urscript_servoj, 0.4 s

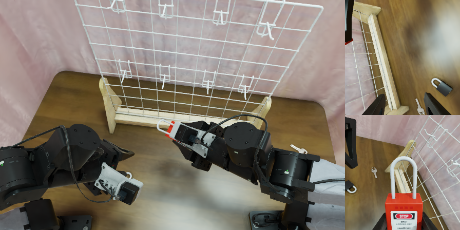R joints 61 53 29 3 11 -23, 180 -29 204, 59 72 -36, 79 -44 42, 41. L joints -61 43 38 -43 0 66, 123 106 165, 34 -58 -74, -69 39 -62, 52. Camera -83 -1 720, 52 -1 -85, -2 -100 0
servoj([1.0719, 0.9270, 0.5090, 0.0535, 0.1842, -0.4056]) # right
rq_move(141) # right
servoj([-1.0630, 0.7484, 0.6693, -0.7454, -0.0003, 1.1520]) # left
rq_move(110) # left

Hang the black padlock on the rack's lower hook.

servoj([1.1618, 0.9737, 0.4331, 0.3916, 0.5706, -0.2307]) # right
rq_move(172) # right
servoj([-0.9947, 0.7827, 0.6240, -0.8186, -0.0197, 0.7633]) # left
rq_move(107) # left
